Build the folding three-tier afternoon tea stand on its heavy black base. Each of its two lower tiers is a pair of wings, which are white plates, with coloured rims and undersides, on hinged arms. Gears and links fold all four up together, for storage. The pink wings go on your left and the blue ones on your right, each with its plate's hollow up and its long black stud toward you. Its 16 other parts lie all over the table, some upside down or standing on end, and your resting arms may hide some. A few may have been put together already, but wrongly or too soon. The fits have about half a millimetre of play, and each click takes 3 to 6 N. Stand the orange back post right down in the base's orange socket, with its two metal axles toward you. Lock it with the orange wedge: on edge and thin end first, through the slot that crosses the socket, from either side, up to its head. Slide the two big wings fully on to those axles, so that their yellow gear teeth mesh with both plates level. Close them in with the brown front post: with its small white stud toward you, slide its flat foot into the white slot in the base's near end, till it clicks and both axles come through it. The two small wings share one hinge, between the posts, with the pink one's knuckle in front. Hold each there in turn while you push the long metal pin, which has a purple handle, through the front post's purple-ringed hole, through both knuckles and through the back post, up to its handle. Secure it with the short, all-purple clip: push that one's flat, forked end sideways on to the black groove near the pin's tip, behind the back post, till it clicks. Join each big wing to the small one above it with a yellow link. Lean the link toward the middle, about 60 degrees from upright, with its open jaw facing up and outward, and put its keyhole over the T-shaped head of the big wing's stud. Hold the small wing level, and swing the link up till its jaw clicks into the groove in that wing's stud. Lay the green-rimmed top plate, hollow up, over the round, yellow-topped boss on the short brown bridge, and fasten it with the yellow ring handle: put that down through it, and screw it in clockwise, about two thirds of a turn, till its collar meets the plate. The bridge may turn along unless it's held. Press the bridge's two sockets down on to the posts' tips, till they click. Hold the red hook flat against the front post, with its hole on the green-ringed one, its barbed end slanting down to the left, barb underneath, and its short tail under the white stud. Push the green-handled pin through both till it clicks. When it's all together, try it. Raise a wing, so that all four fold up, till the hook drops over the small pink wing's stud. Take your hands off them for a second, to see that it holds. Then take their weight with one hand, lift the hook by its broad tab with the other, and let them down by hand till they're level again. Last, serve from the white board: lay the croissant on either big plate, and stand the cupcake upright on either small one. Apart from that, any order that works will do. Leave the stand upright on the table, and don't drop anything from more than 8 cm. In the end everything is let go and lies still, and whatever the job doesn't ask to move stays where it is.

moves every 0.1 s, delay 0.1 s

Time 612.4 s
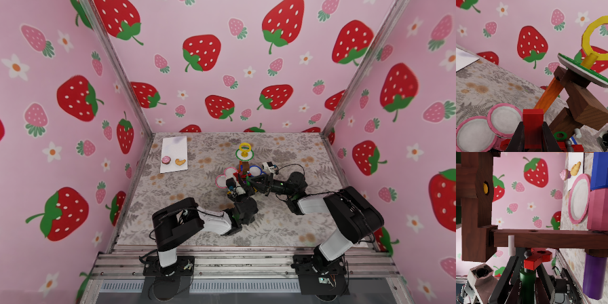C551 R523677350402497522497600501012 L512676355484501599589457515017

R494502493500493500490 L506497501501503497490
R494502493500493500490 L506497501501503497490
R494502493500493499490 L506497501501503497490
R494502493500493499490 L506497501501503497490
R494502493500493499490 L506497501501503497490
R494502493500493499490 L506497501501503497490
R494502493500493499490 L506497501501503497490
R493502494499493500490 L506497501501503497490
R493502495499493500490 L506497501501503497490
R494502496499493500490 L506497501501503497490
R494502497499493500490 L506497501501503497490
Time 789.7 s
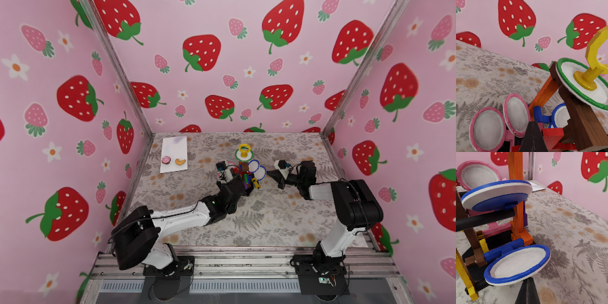C551 R550700373415527546547496588000 L507671360510524597592461500000

R505538498494498495500 L494519499498497486500
R502538497494498495500 L495520500498497486500
R500534496495498495500 L496520501498497486500
R498529496495498496500 L496521501498497486500
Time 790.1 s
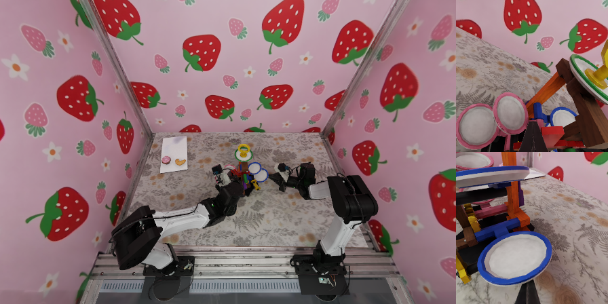C551 R553708373417533545546497589000 L506675359511523597586449503000

R498525497496499497500 L496517494498498489500
R498524497496500497500 L496512487498499491500
R497524497496500497500 L496506481499499495500
R497522498497500497500 L495501479499499496500
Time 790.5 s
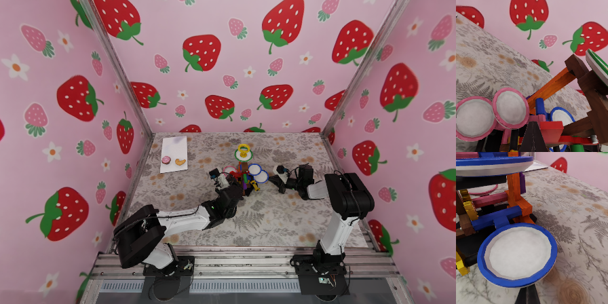C551 R553713373417535543545498589000 L506679357511524596581441505000

R496520498497500498500 L492499481
R496516498 L490503488
R496514499 L489507490499497502500
R496514499 L489509490498498503500
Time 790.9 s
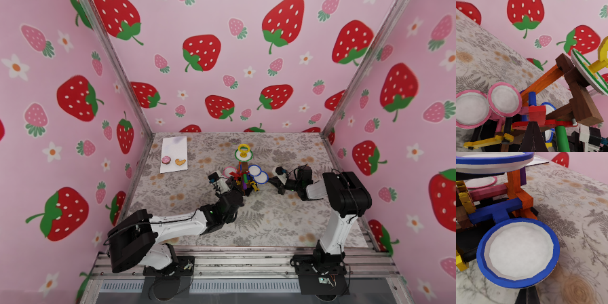C551 R553716372417537543545498589000 L506676352513523597577437504000

R496515499 L490508489499498503500
R496515498 L490506489499498503500
R497514498 L490506489499498503500
R497514498 L490507489498498503500
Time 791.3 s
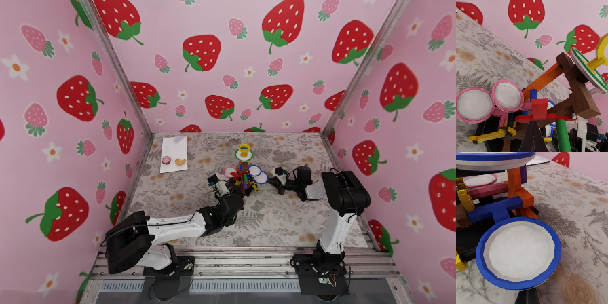C551 R553716372417537543545498589000 L506675350513523597578437504000

R497514498 L490507492499498503500
R497514498 L491508495499498503500
R497513498 L491509498499498503500
R498513497 L492509498499498503500
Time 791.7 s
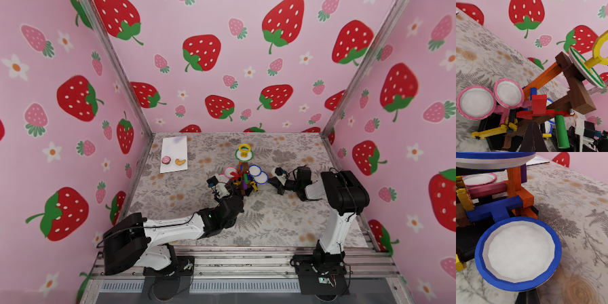C551 R552717373417536543545497589000 L506675348513523597578437504000

R498513497 L492509498499498503500
R498513497 L492509498499498503500
R498511497 L494508498
R500508498 L496504499
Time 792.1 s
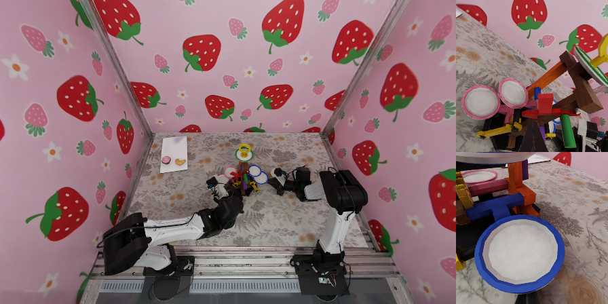C551 R552718372417537542544498590000 L504677347511524597579439506000

R502505499
R502504499
R502504499
R502503498
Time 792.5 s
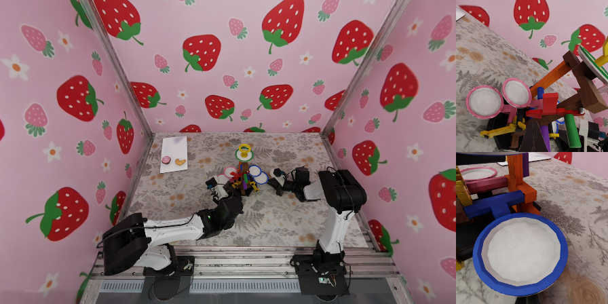C551 R551719372417538542545498589000 L504677347510524597579439506000

R501503498
R501502498
hold
hold
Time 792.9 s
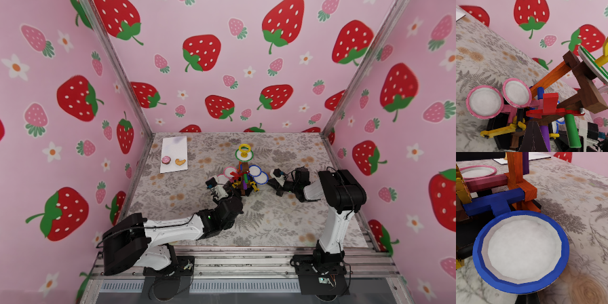C551 R551720372418538542545498589000 L503677347510524597579439506000

hold
R506498496 L489500501496505504540
R513495494 L477499502492509509540
R518491491 L469499502488514513540
R519485490 L468502502486517517540
R510482492504496501500 L472511499484521521534
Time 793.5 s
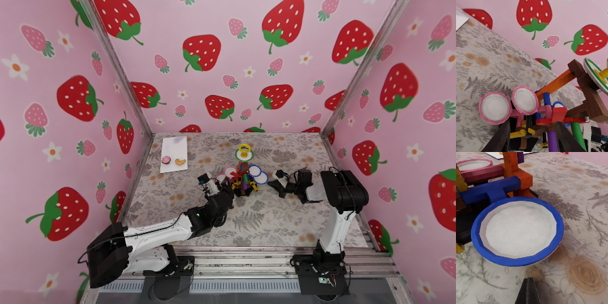C551 R556721370419540543548501588000 L495673348513528595581442506056

R502485493504495501500 L475516497482523523514
R498489494503495501500 L477514496482524522500
R497490495503496501500 L479508495482525520500
R497489497504497501500 L480502495483526518500
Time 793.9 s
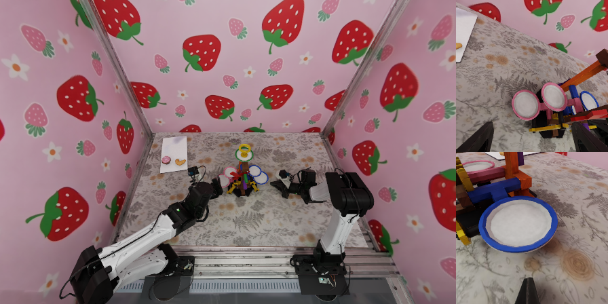C551 R558720369419540543547501588000 L481676349518546587591459503080

R497489498504497501500 L480500494484526517500
R498489499503497501500 L480501493484527517500
R498493500502498501500 L480501492484527517500
R499496500 L479500493484527516500
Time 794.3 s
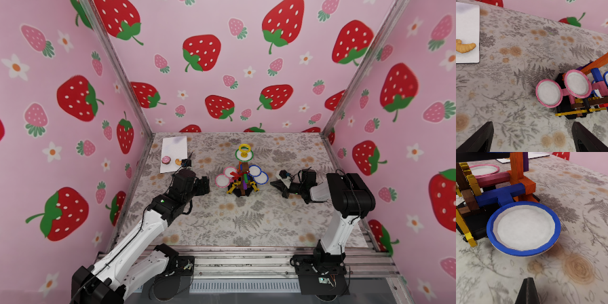C551 R558718368418539542545499589000 L470676350521562575597475494080

L479500493484527515500
L478500493484527514500
R500499502 L478499492485527514500
R500499502 L478498493485526514500
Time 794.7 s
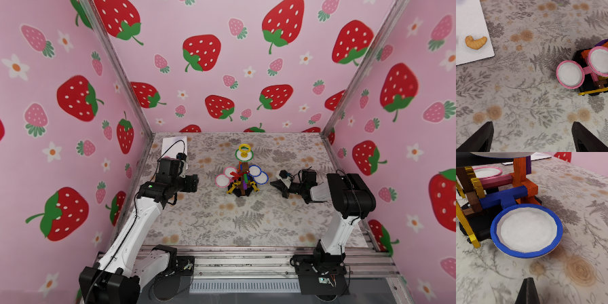C551 R557717368417538541544499590000 L459676350521578560597489481080

R500499502 L478498494485526513500
R500499502 L480505505488521510500
R501499502 L481513515490517507500
R501499502 L489513515493512504500
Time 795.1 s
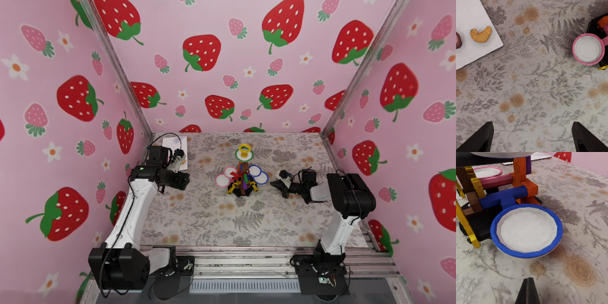C551 R557717368417538541544499590000 L449677351518588544594499465080

L493513524496509501500
L494511531499506500500
L491513540500504499500
L494508532501502499500
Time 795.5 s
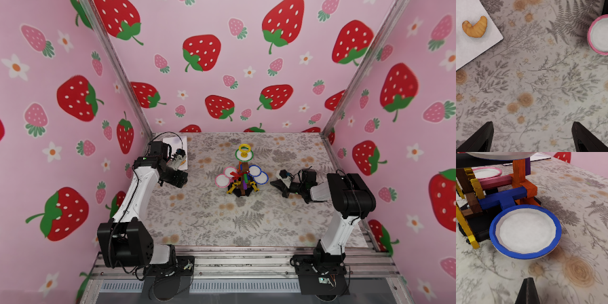C551 R557717368417538541544499590000 L445684357516593534591499459080

L494508535
L493508538502502499500
L489513546502501500500
L491510536
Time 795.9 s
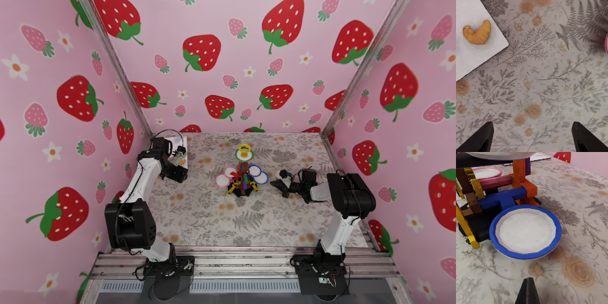C551 R557717368417538541544499590000 L443690366516594531591499458080

L491511533501500500485
L489510536501500500485
L486515545501500501492
L489514533
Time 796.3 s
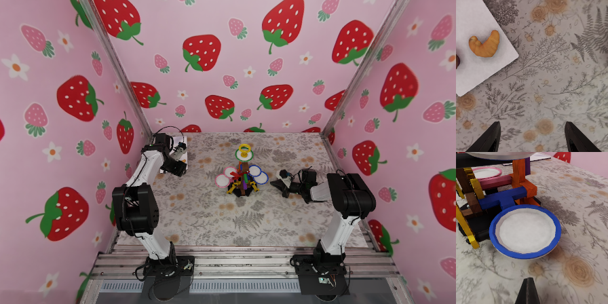C551 R558717368417538542544499590000 L441695375514594529591499458066

L489515531500500500500
L489513534500500500500
L486517543500500501500
L489516530
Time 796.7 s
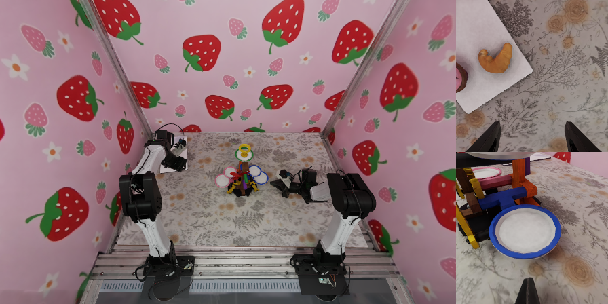C551 R558717368417538542545499590000 L438700385512595529591500459066

L489518526498500500500
L489515526498500500500
L488514531
L489517525497500500500
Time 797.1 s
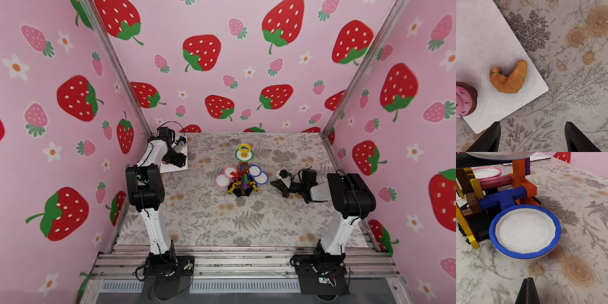C551 R558717368417538542545499590000 L435705394510596527591502459066

L491514514497500499500
L493511512497500499500
L493510510
L493510512
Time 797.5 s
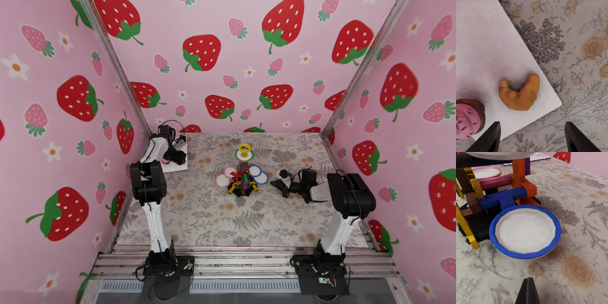C551 R558717369417538542545499590000 L433708400509596526592502460066

L494511510497500499500
L494511508497500499500
L494510508
L495510507
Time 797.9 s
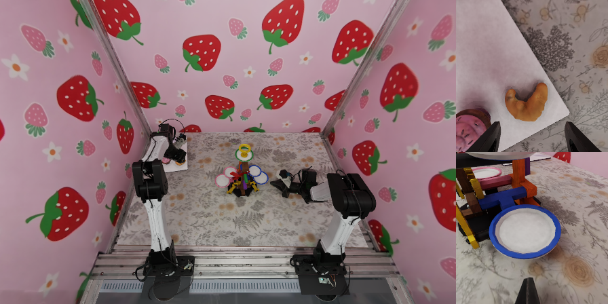C551 R558717369417538542545499590000 L432710403509596525592502460066

L495510507
L495509505
L496507502
L496506502
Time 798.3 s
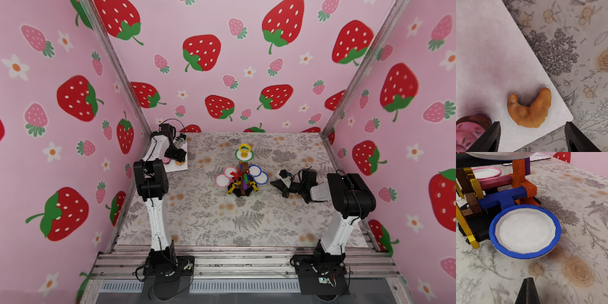C551 R558717369417538542545499590000 L432711405508597525592502460066

L496506502
L497505502
L500504500
L502501500
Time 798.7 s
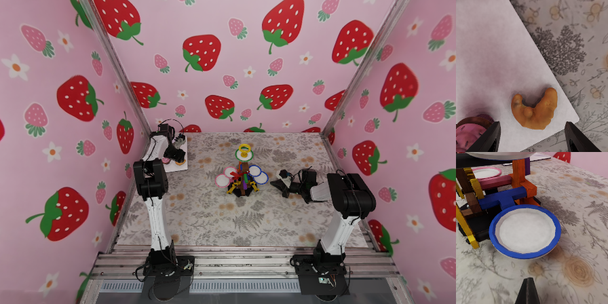C551 R558717369417538542545499590000 L430713405508597524592502460066

L504499501
L503499501
L502499501
hold
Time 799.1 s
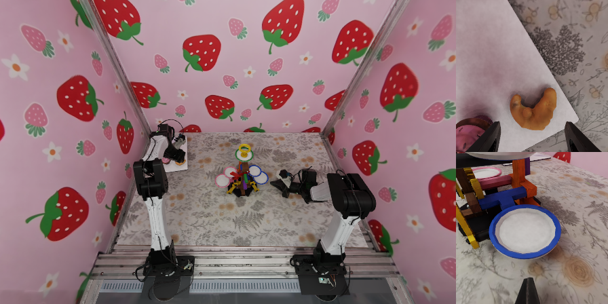C551 R558717369417538542545499590000 L431713405510597523592501460066

hold
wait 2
L501506501499493500500
L503510503500486500500
L502510503500486500500
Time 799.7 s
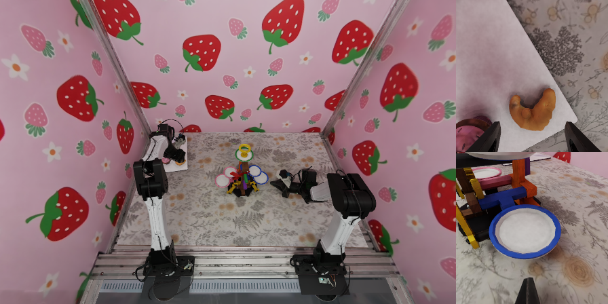C551 R558717369417538542545499590000 L431713405510597524592500462066

L500513503500486501500
L501513502499487502500
L501515502499488502500
L500517501499491502500
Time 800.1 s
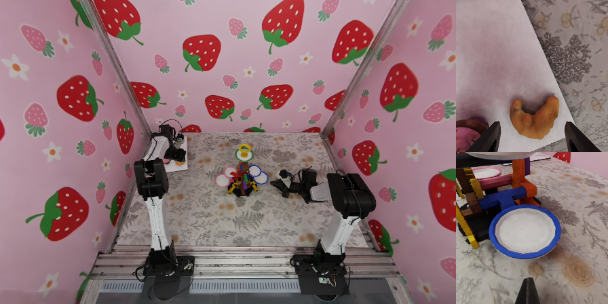C551 R558717369417538542545499590000 L431714406508596525596499473066

L499518500499493502500
L499517501499495502500
L499514501499497502500
L499510500499498502500
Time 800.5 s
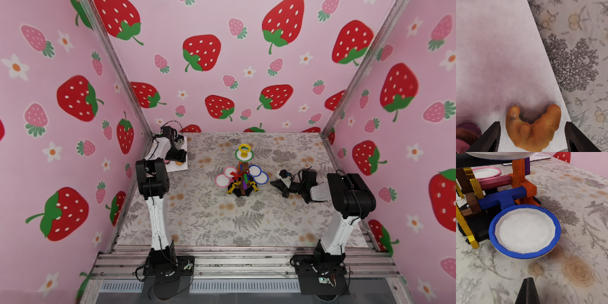C551 R558717369417538542545499590000 L431718407508596525597498478066

L500507499499498503500
L500504500500498503500
L499504500500498503500
L500504500500498502500
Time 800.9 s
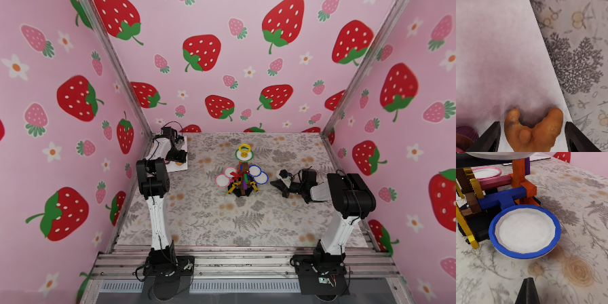C551 R558717369417538542545499590000 L431719407507597525598498478066

L500504498
L500504498
L499502498
hold
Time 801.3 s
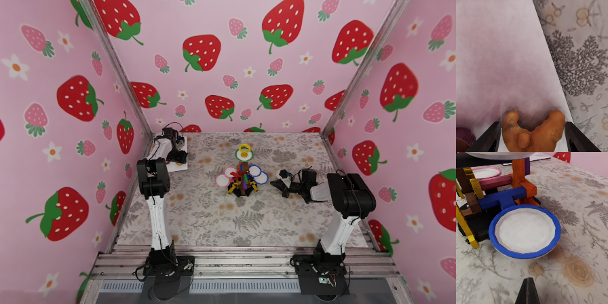C551 R558717369417538542545499590000 L432720407506597524598499479066

hold
L500498500
L500498500
L500498500
L500498500
L500498500
L500498500
L500498500
L500498500500500500495
L500498500500500500495
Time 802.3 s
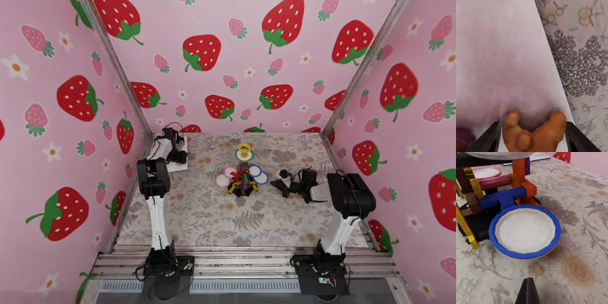C551 R558717369417538542545499590000 L431720407505597525598500480065

L500498500500500500494
L500498500500500500494
L500498500500500500494
L500498500500500500494
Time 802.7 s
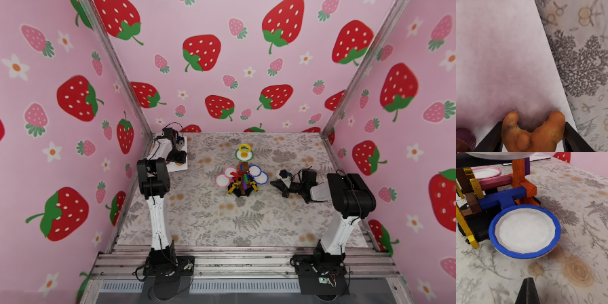C551 R558717369417538542545499590000 L431721407505597525598500480058

L500498500500500500494
L500498500500500500494
L500498500500500500495
L500498500500500500507
